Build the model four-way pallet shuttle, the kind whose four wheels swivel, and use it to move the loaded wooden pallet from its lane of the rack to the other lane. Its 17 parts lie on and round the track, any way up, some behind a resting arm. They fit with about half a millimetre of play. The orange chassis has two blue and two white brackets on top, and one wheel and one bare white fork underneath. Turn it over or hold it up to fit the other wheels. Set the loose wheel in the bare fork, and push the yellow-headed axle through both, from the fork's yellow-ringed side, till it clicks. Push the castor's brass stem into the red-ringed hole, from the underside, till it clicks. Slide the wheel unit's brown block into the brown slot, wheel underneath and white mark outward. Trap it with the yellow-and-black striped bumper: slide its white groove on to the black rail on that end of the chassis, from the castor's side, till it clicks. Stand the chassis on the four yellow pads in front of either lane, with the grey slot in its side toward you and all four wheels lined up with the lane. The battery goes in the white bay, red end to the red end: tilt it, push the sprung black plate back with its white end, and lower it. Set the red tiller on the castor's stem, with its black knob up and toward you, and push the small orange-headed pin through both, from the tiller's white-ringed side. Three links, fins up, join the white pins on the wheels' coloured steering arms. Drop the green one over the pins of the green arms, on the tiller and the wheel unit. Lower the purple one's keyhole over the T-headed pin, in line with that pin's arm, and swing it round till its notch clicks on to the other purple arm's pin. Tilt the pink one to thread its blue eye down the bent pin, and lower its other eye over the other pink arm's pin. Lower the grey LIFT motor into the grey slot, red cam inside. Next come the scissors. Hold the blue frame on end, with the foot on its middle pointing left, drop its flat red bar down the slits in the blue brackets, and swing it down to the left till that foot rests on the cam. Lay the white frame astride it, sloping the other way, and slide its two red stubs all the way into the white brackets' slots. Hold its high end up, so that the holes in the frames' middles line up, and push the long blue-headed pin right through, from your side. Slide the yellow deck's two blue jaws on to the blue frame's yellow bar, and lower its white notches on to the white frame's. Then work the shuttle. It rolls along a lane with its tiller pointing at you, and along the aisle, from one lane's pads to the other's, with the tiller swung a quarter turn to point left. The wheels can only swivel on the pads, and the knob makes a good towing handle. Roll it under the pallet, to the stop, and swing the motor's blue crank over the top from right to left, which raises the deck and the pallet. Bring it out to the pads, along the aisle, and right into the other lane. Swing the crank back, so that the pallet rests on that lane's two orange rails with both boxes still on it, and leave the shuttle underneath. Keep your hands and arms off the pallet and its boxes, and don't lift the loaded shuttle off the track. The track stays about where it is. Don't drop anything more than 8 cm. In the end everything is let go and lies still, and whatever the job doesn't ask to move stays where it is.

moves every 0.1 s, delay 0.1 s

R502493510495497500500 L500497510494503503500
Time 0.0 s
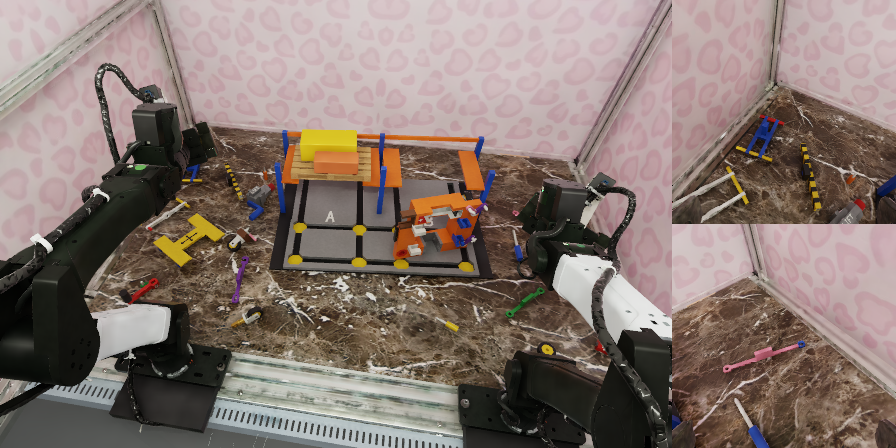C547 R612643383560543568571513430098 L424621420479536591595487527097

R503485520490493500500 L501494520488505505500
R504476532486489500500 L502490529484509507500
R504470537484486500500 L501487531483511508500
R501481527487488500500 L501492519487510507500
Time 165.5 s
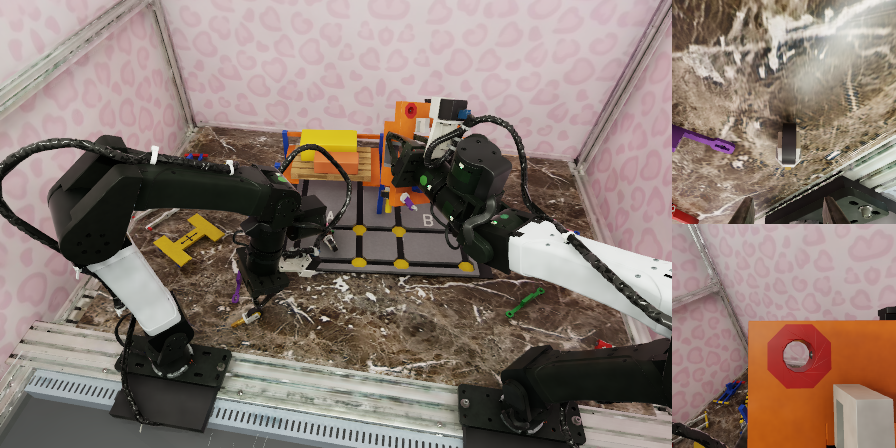C547 R527604397456498590586530542031 L464670358475596488545500411039

R500502500
R500502500
R500502500
hold
R500502500 L497510499
L494519498499500501500
R500502500 L493519497
L495519498
R500502500 L497516500
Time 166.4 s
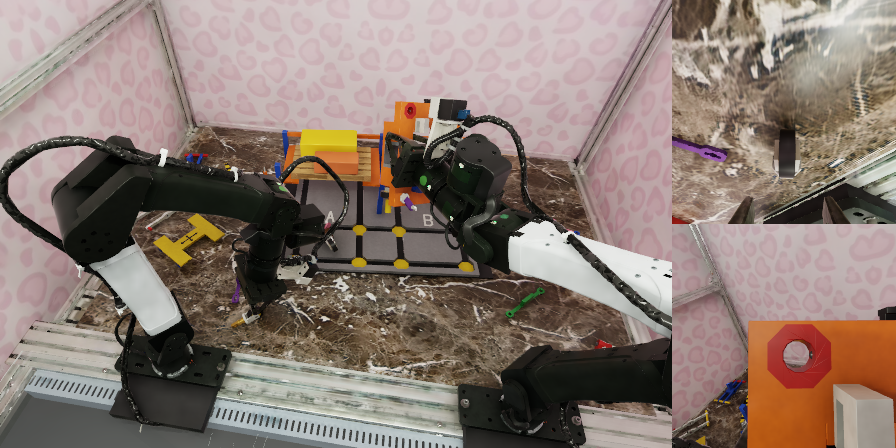C547 R526604397456498590585530542031 L462674356473595487545500411039

R500502500 L497516500
L497513500
R500502500 L498511501
R500502500 L498510501
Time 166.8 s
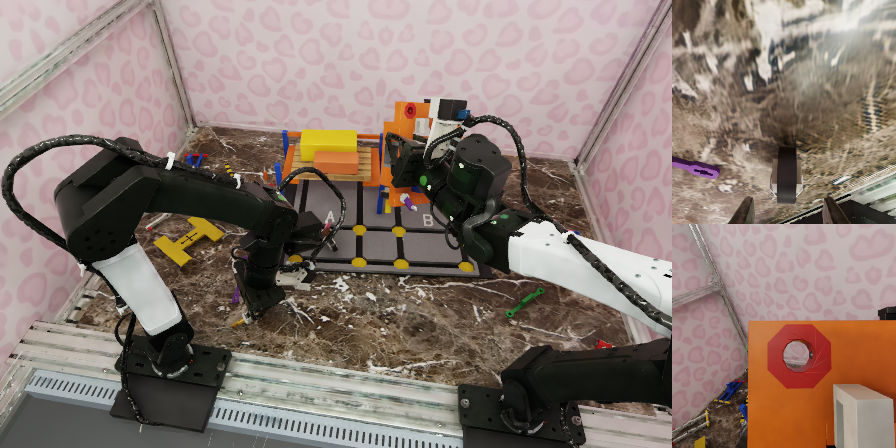C547 R526604397456498590585530542031 L461678356474596487546500411039

R500502500 L497510500
L497508500
L496508499
L496509500
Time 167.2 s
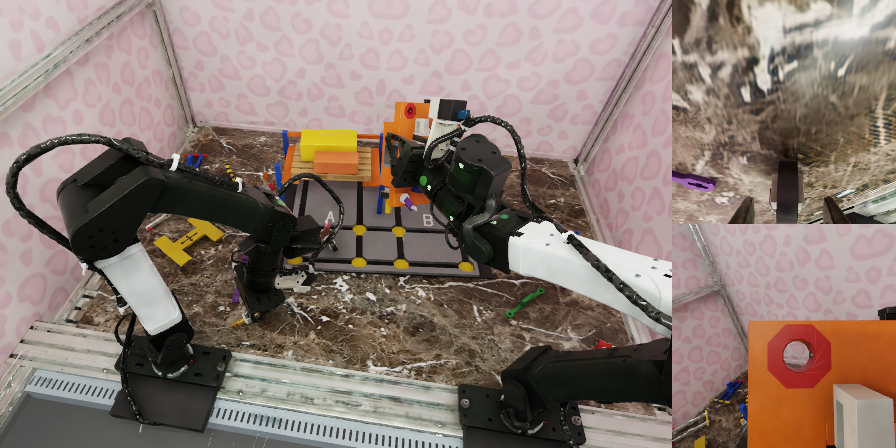C547 R526604397456499590585530542031 L461681356474596487546500411039

L496507499
L497504500
L498502500
L498502500
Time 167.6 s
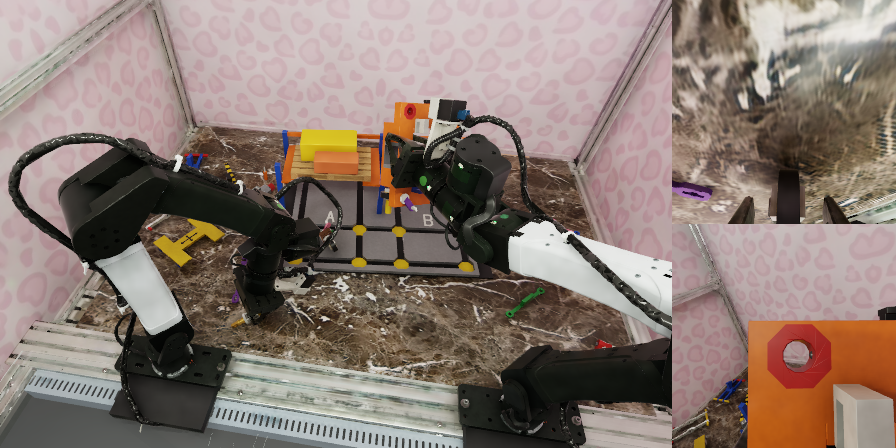C547 R526604397456499590586530542031 L460682356475596487547500411039

L497501500
L497501499
L497501499
L498501499
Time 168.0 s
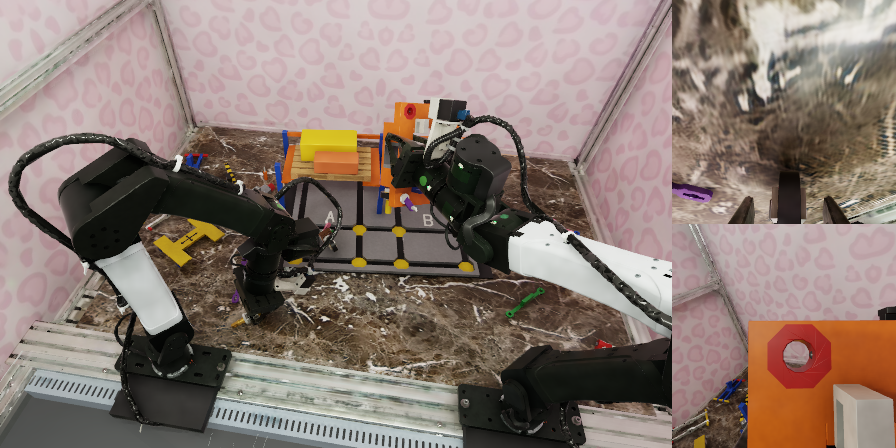C547 R526604397456499590586530542031 L460682356475596487546500411039

hold
hold
hold
L500500501500501500462
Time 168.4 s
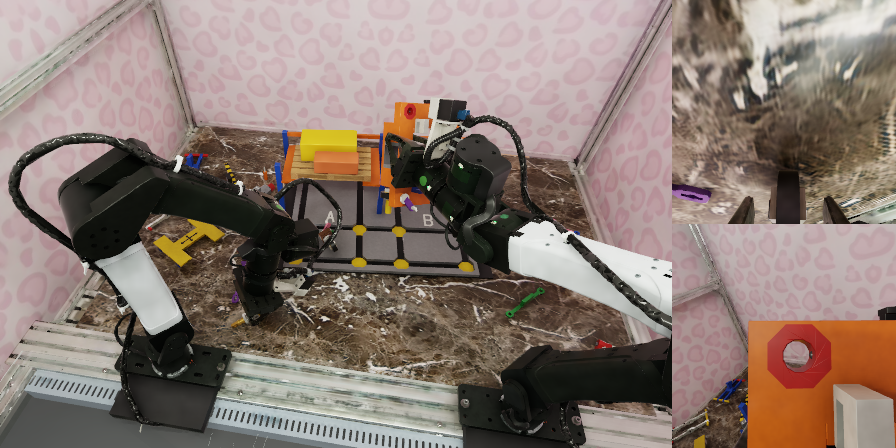C547 R526604397456499590586530542031 L460683356474596487545500411039

L500500501500501500462
L500500500500501500484
L500500500500500500485
L500500500500500500485
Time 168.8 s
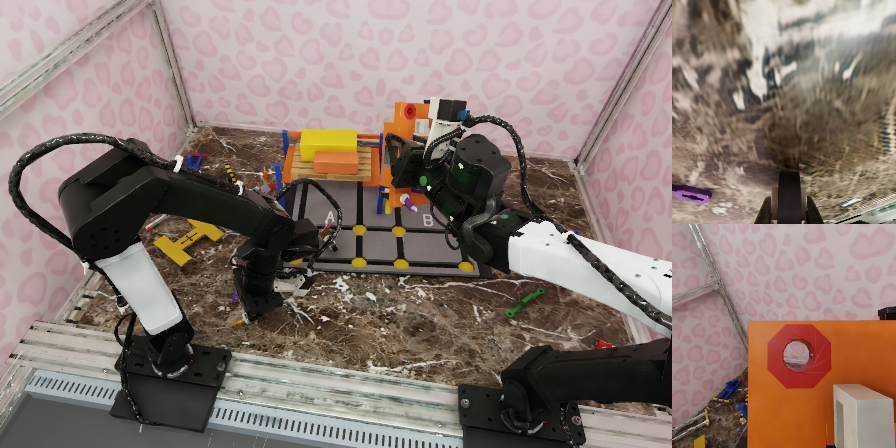C547 R526604397456499590585530542031 L460683356474596487545500410017

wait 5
L500488500
L501476499
L509468505500496497490
L518464511501491494490
L524467514501486492490
L526470513500483492490
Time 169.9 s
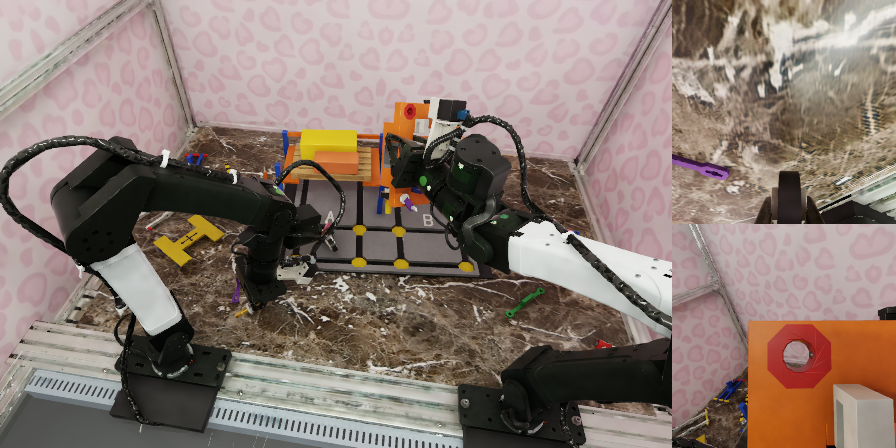C547 R526604397456499590585530542031 L463675359478597487547499412017

L527472513499481491490
L528473514498480491490
L528474515497480490490
L528473515497480490490
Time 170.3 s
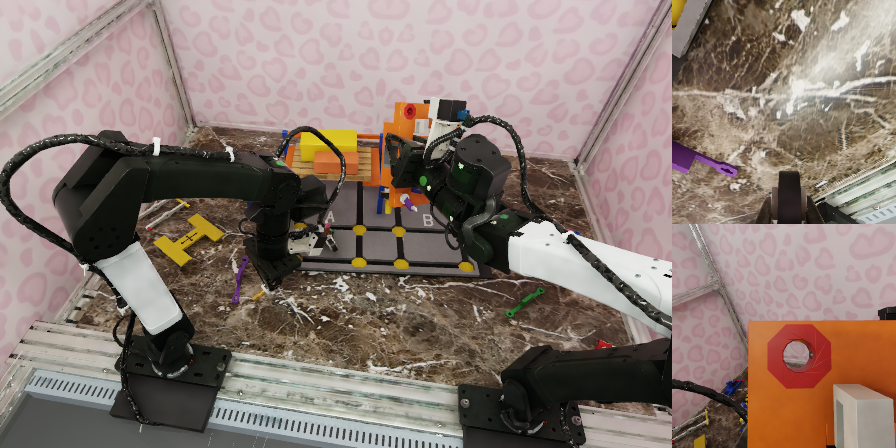C547 R526604397456499590585530542031 L471668365489598486561496421017

L528471515497480489490
L528470516497481489490
L527469516497481489490
L526469517497481489490
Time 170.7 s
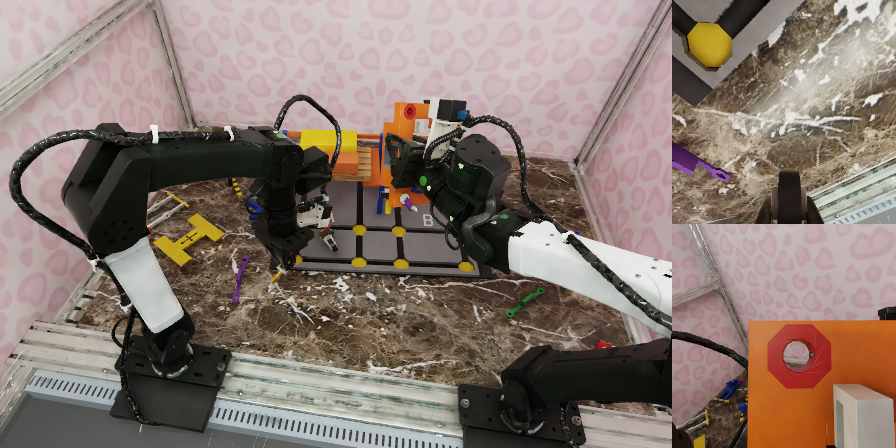C547 R526604397456499590585530542031 L479660372501599486573490433017

L525468517497481488490
L524467518497481488490
L523466519497481487490
L523464519497482487490
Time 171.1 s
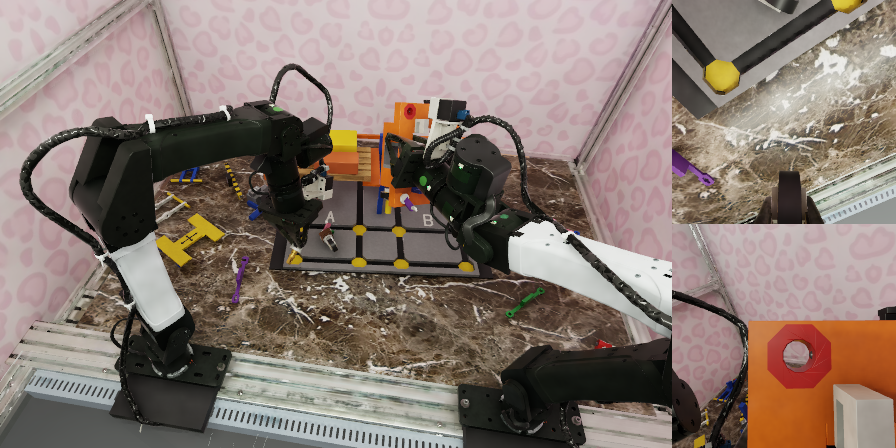C547 R526604397456499590585530542031 L485651379513598486583482447017

L522464519496482487490
L522463519496483486490
L520462519496483486490
L519461519496483486490
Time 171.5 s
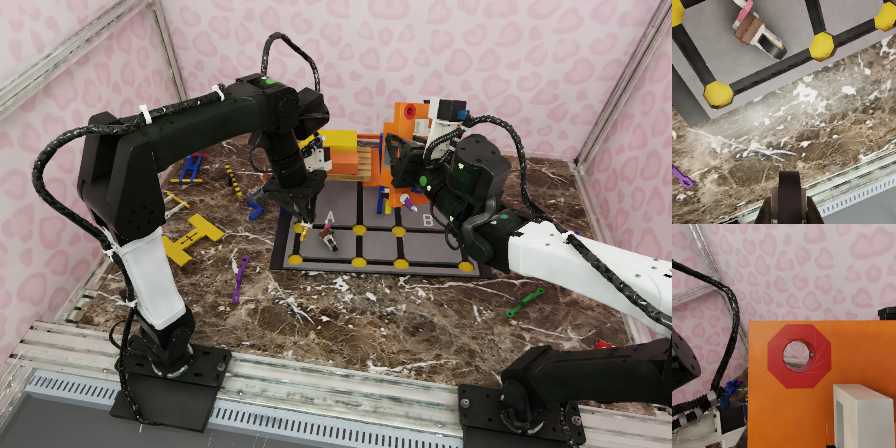C547 R526604397456499590585530542031 L489642386525596488588472462017

L518460518496483486490
L518459518496484485490
L516459517496484485490
L515458518496485484490
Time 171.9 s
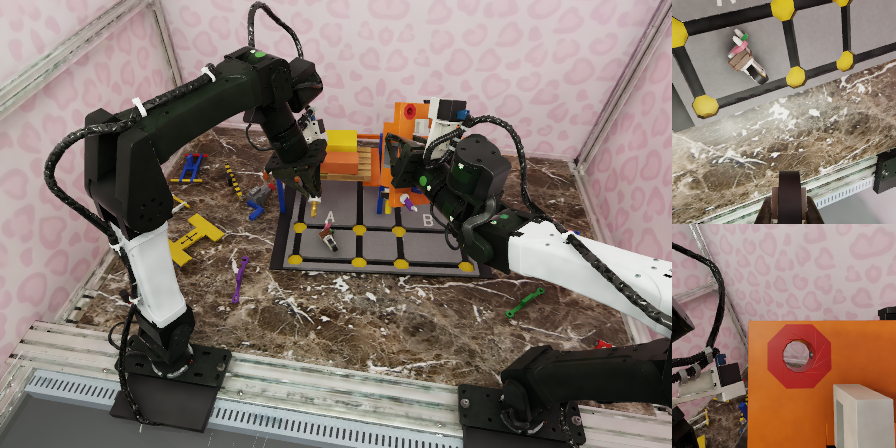C547 R526604397456499590585530542031 L493632393536593491590463477017

L514456518496485484490
L513456517496485484490
L512455516495486483490
L510454515495486483490
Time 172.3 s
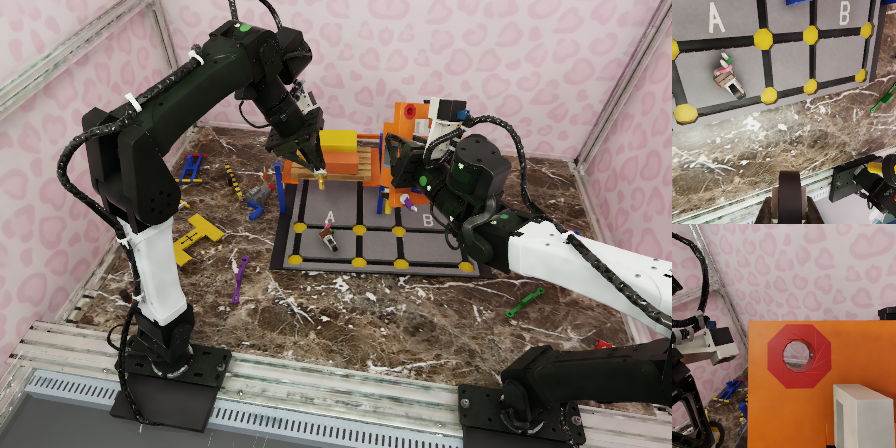C547 R526604397456499590585530542031 L495621400548588496587452492017

L509453515495487483490
L508453513496487482490
L506452511496488482490
L505452510496488482490
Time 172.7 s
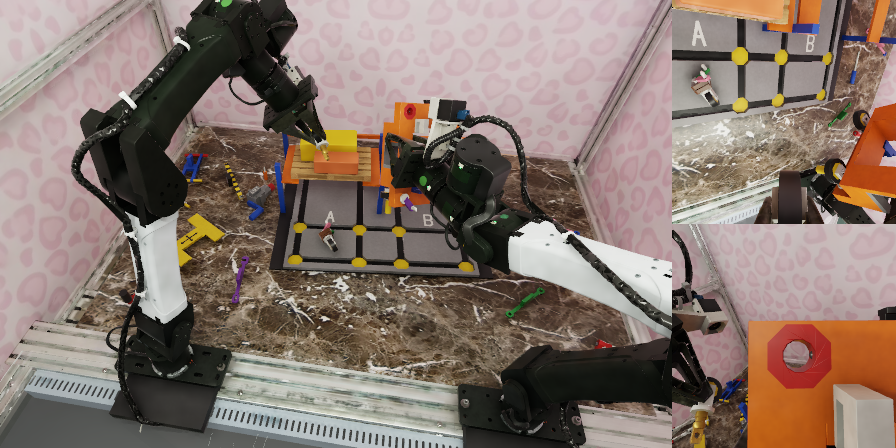C547 R526604397456499590585530542031 L495610406558581502581442506017

L509454512494489480490
L514459512492490479490
L526472511488492477490
L537482510485494476490
